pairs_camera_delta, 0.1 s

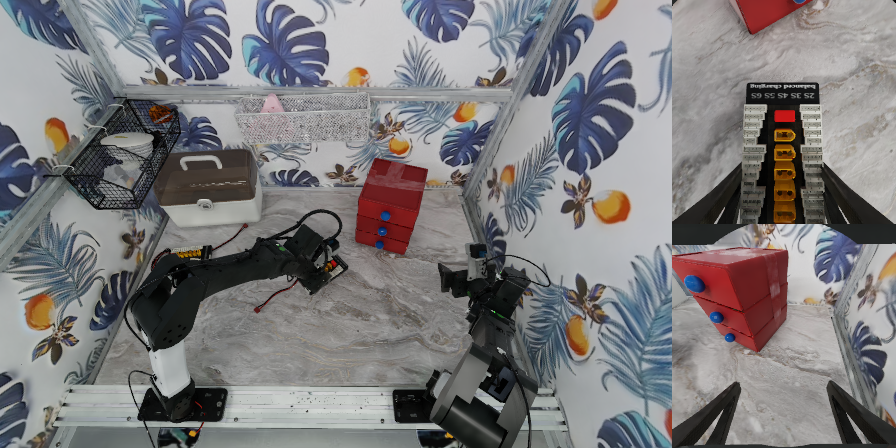R 333 112 836, -15 -48 87, 99 -13 10, 92. L -49 150 905, 37 31 88, 64 60 -48, 70. Camera 872, 0 -63 -78

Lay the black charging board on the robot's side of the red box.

R: position x=+0 y=+0 z=+0 grip=+1 | L: position x=+52 y=-2 z=-5 rotation rx=+1.1 ry=+7.6 rz=+7.3 grip=-40
